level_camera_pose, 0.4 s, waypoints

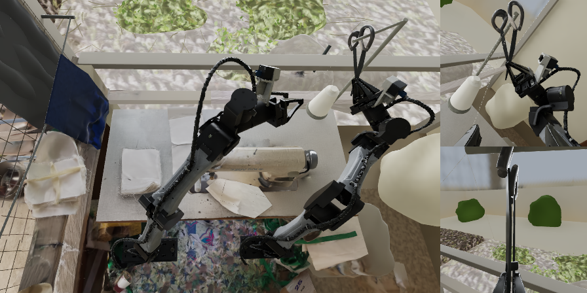R 449 583 463, -47 -21 86, 88 3 48, 7. L 217 533 358, 89 5 45, 39 -59 -70, 57. Camera 1018, 4 93 38, 100 -4 0
R612646366453479586588503548007 L554633340589505545539441430057

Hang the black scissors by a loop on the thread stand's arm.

R614648363454479586588502548000 L554633340589505545539441430058
